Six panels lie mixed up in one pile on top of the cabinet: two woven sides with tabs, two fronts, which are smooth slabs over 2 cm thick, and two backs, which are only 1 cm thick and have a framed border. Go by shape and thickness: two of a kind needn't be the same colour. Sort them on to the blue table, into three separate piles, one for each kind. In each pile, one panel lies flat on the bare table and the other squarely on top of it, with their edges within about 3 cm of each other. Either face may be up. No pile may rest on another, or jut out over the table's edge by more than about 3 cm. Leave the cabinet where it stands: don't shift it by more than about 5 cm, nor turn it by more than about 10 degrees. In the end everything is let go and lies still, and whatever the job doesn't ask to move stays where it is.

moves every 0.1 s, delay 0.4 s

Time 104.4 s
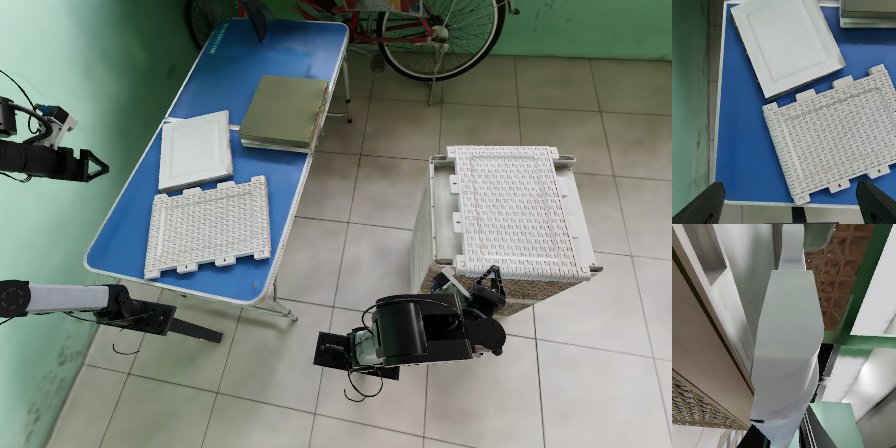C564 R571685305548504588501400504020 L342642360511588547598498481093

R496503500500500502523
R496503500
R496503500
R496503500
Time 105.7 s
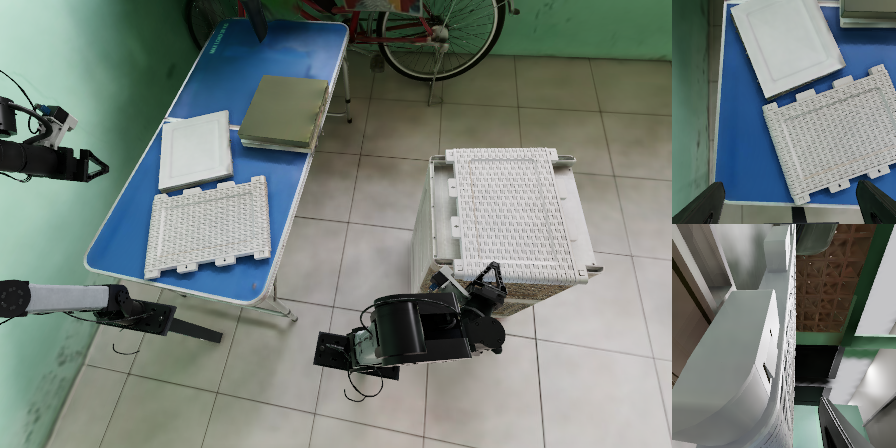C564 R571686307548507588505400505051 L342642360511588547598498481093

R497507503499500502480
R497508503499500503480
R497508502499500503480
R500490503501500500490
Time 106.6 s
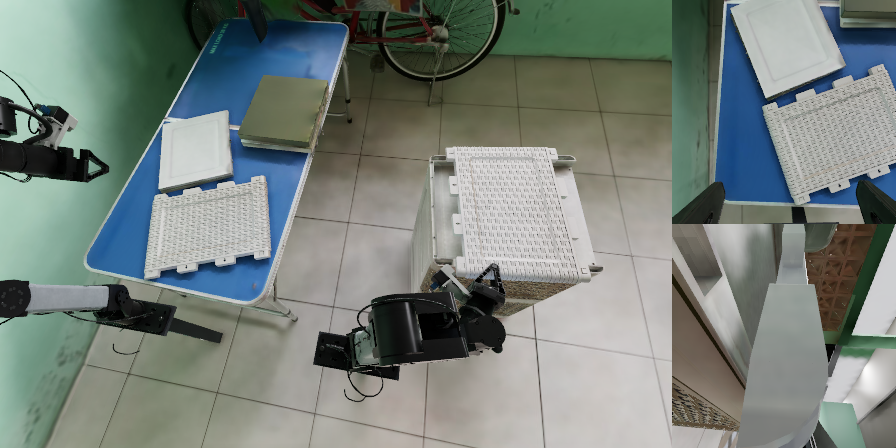C564 R571683307548506588502400505020 L342642360511588547598498481093

R500475502503500496490
R499494502501500499490
R500500502
R500500502
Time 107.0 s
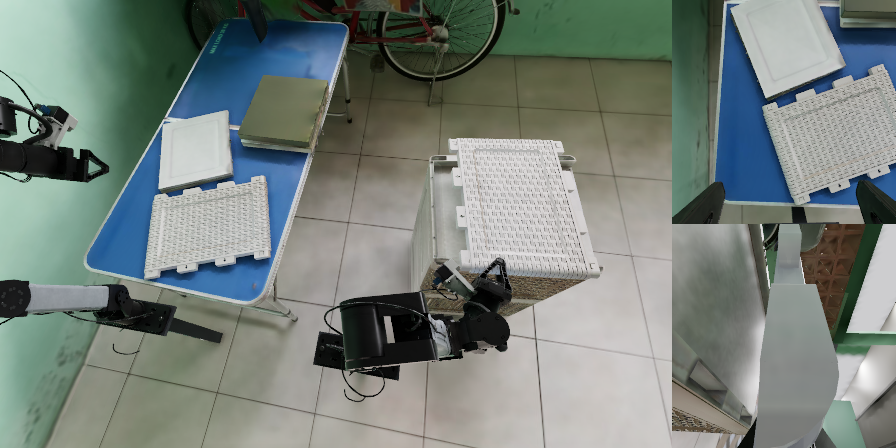C564 R571672307548502588502400501020 L342642360511588547598498481093

R500500502
R500500502
hold
hold
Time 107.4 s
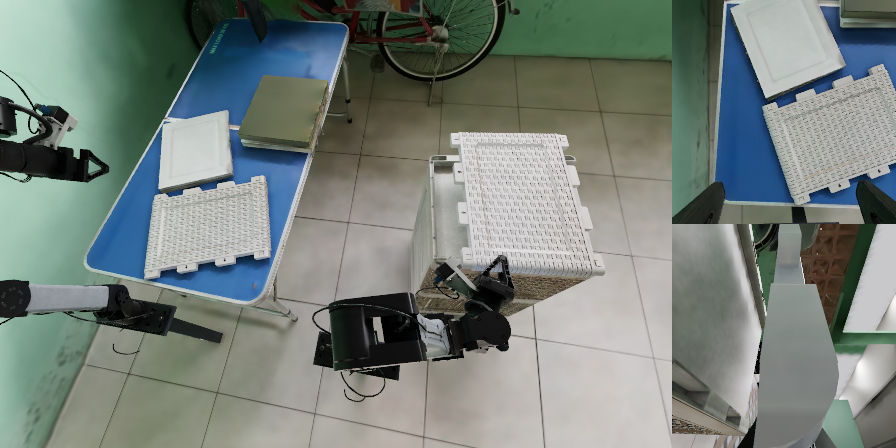C564 R571671307548501588502400500020 L342642360511588547598498481093

hold
hold
hold
R494499515500494500490
R488498531500488500490
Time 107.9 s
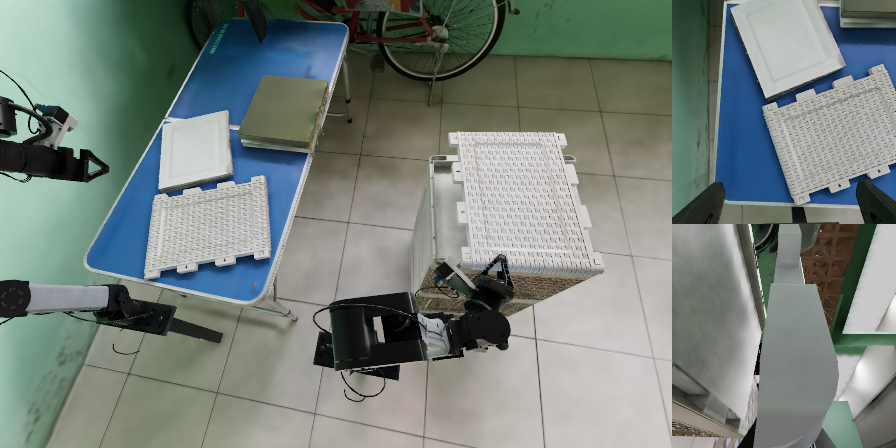C564 R571671307547501588501400500020 L342642360511588547598498481093

R475497549500481499490
R467493558501477498490
R459491562501474497490
R454491561501473496490
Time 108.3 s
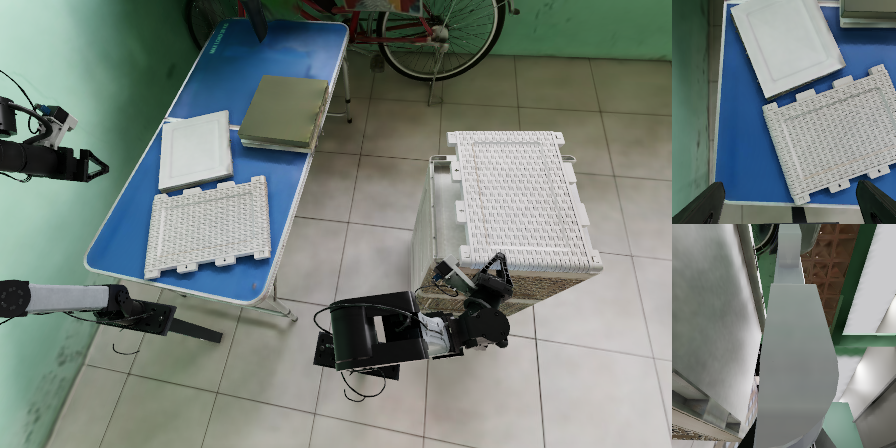C564 R569672312543502590503400501020 L342642360511588547598498481093

R448493557501473496490
R443495554501473496490
R439497549501473496490
R436497545501473496490
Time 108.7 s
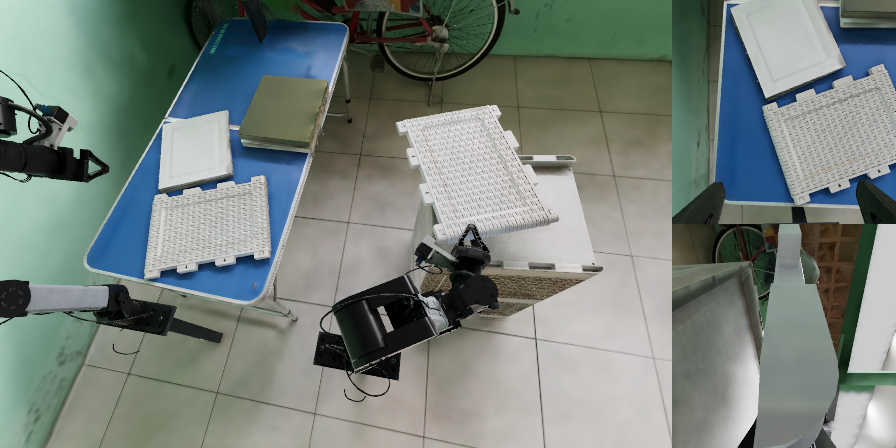C564 R555673332516502599503400502020 L342642360511588547598498481093

R433498539502474496490
R431499535502474496490
R429502530502474496490
R427502526502474496490
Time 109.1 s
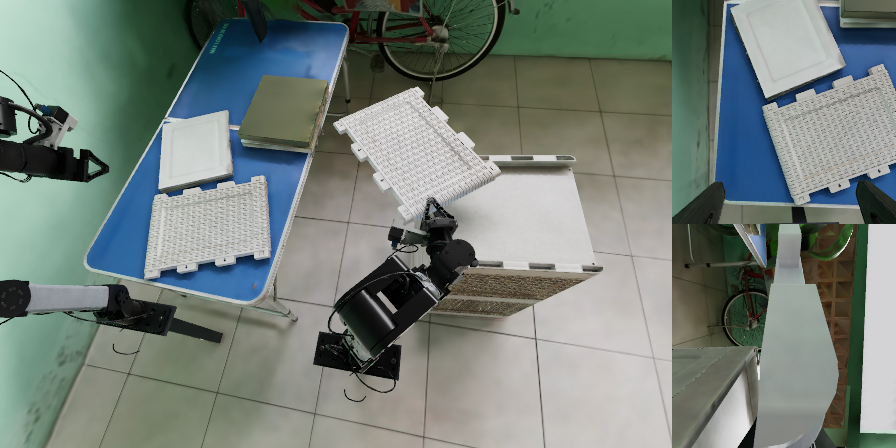C564 R533675350485503599503400504020 L342642360511588547598498481093

R425503519502474496490
R424502515502474496490
R423503508502474496490
R423504504502474497490
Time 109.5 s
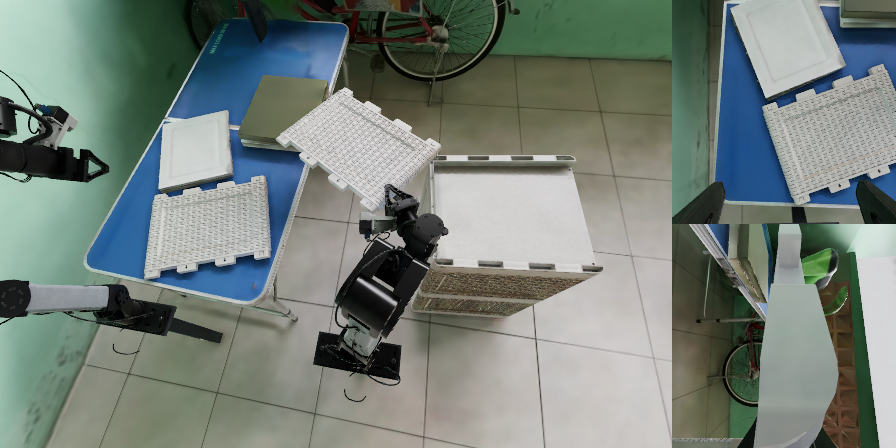C564 R504678362453504588501400506020 L342642360511588547598498481093

R422506497502474497490
R422507493502474498490
R423505487502474498490
R424505483502474498490
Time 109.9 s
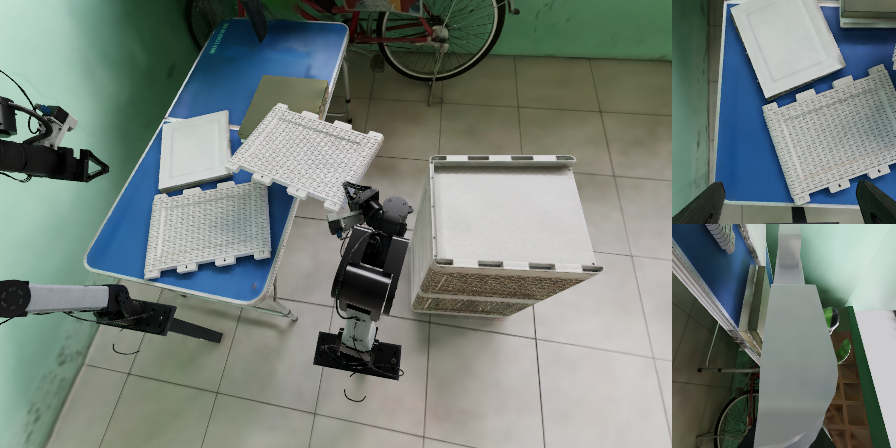C564 R480681364433506574498400507020 L342642360511588547598498481093

R426503477503475498490
R427504472504475498490
R438504472503477498490
R447504474503480499490
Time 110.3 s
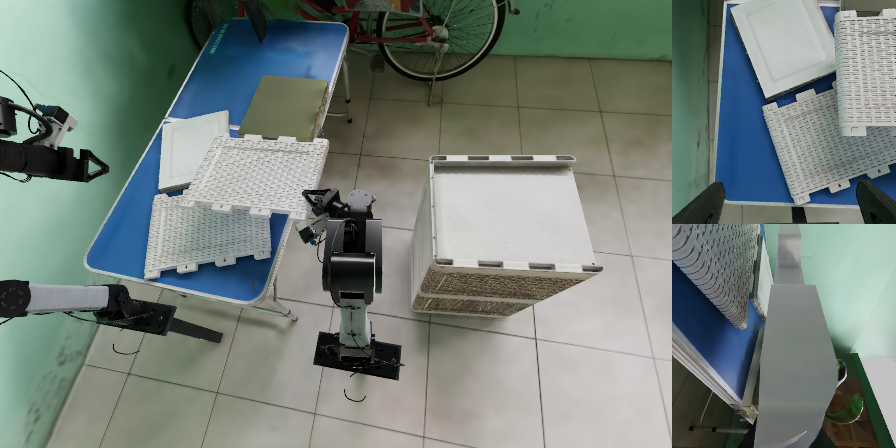C564 R449686359413509548495400508020 L342642360511588547598498481093

R466501484506486500490
R479500492508491501490
R494501499505496501490
R502502500501499500490
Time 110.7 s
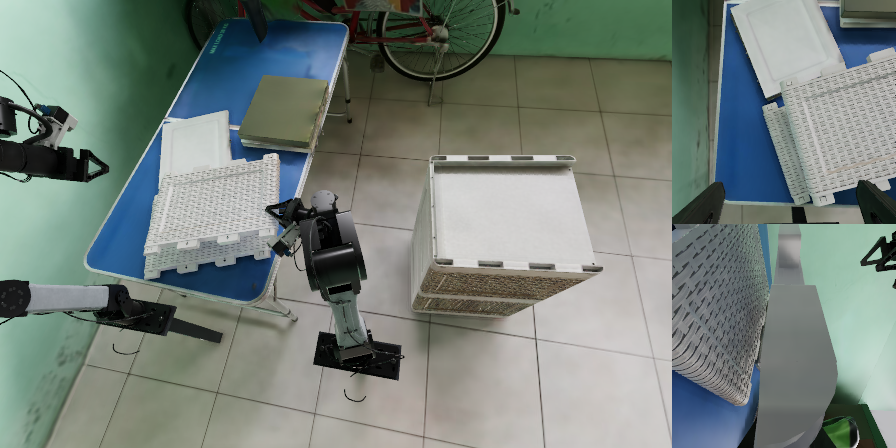C564 R430689350405510528491401507020 L342642360511588547598498481093

R503501500
R502499500
R502499500
R502499500
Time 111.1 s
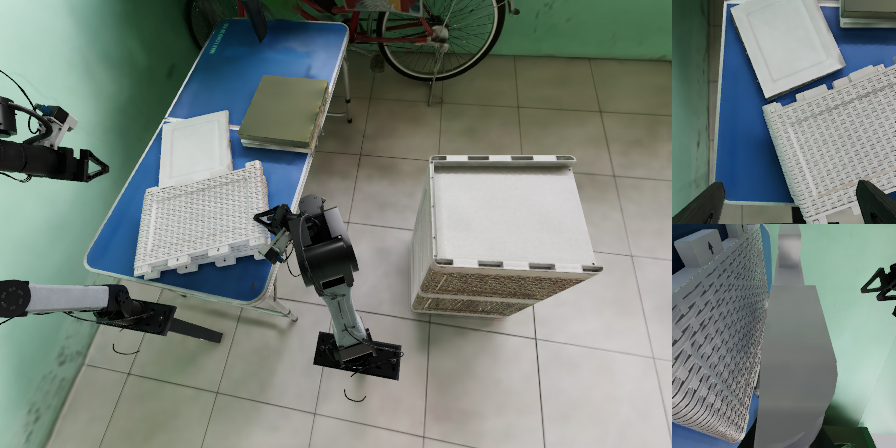C564 R425691348403509523491400504020 L342642360511588547598498481093

R502499500
R502499500
R502499500
hold
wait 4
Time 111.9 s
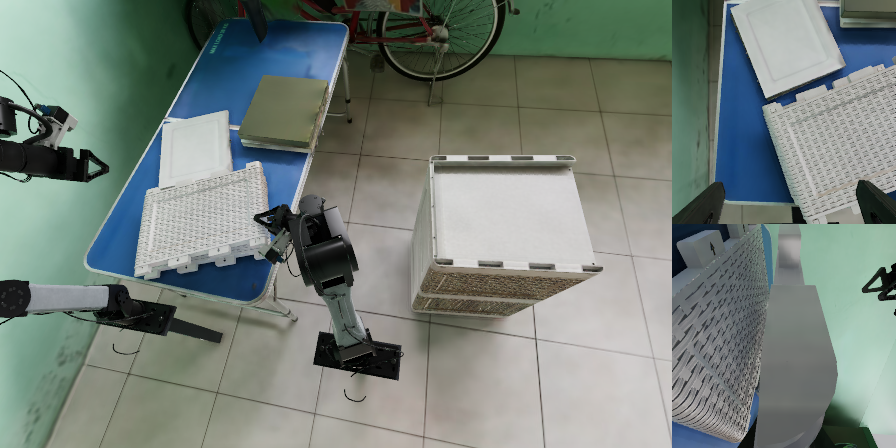C564 R425691348403510523491400504020 L342642360511588547598498481093

hold
R501498501
R501498501
hold
R500498501
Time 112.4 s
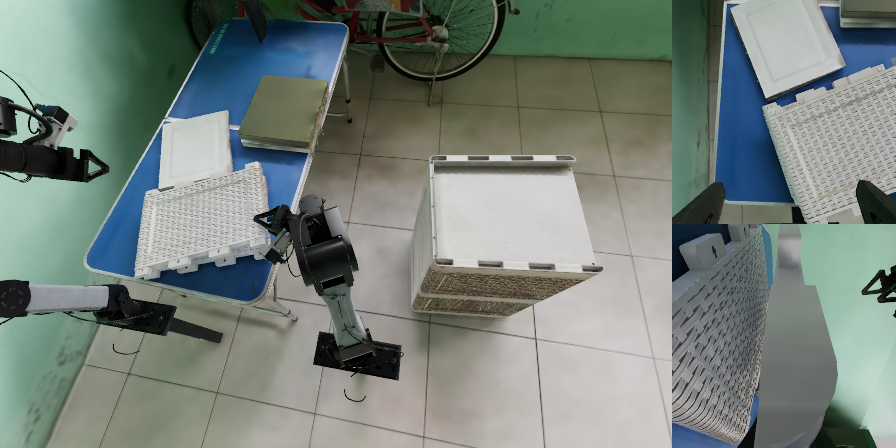C564 R425691347403510522491400504020 L342642360511588547598498481093

hold
R502509503500501500490
R505520505499502500490
R505527507
R504529508498502499490
R501519507500501500508
R499511507
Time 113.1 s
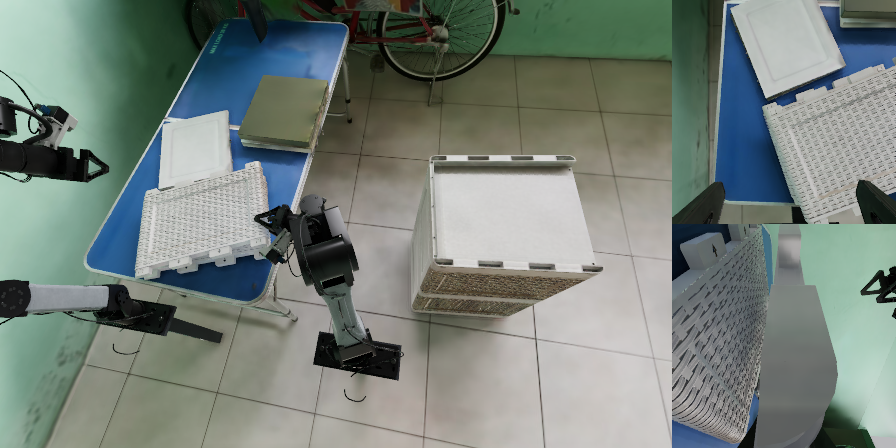C564 R426692348403509523492400502020 L342642360511588547598498481093

R495505503498500497514
R492503500494500494508
R491499501492501491510
R490492505494502489505
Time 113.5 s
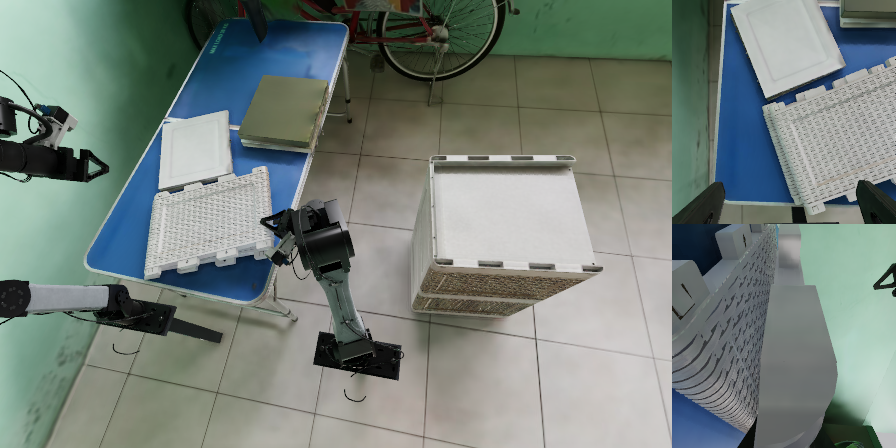C564 R427699349403510524491400504020 L342642360511588547598498481093

R491491508495503488512
R492493509495503487509
R494495510494504486513
R494495510494505486509
